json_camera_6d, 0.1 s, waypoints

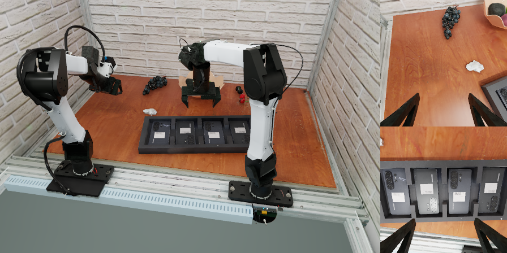R 40 -82 1026, 1 64 77, 100 -2 0, 92. L -333 -157 1157, 24 20 95, 94 20 -28, 77. Camera 701, 0 -81 -59
{"right": {"position": [0.040, -0.082, 1.026], "rotation": [-0.014, -0.767, 0.641, 1.000, -0.018, -0.001], "gripper": 0.092}, "left": {"position": [-0.333, -0.157, 1.157], "rotation": [0.241, -0.960, 0.144, 0.941, 0.195, -0.275], "gripper": 0.077}}

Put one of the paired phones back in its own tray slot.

{"right": {"position": [0.039, -0.082, 1.029], "rotation": [-0.016, -0.772, 0.635, 1.000, -0.018, 0.003], "gripper": 0.092}, "left": {"position": [-0.334, -0.157, 1.156], "rotation": [0.233, -0.961, 0.146, 0.944, 0.188, -0.272], "gripper": 0.076}}
